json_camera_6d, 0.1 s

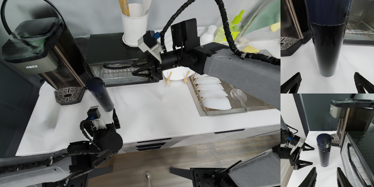R -18 -86 407, -96 20 20, -8 -86 51, 36. L -162 86 504, -15 -69 71, 99 -15 6, 92. Camera 563, -1 -52 -85
{"right": {"position": [-0.018, -0.086, 0.407], "rotation": [-0.273, -0.473, -0.837, -0.076, -0.857, 0.509], "gripper": 0.036}, "left": {"position": [-0.162, 0.086, 0.504], "rotation": [-0.066, -0.708, -0.703, 0.986, -0.154, 0.062], "gripper": 0.092}}

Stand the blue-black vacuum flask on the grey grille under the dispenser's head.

{"right": {"position": [-0.053, -0.079, 0.421], "rotation": [-0.278, -0.463, -0.842, -0.107, -0.856, 0.506], "gripper": 0.036}, "left": {"position": [-0.162, 0.084, 0.508], "rotation": [-0.066, -0.697, -0.714, 0.986, -0.155, 0.061], "gripper": 0.093}}
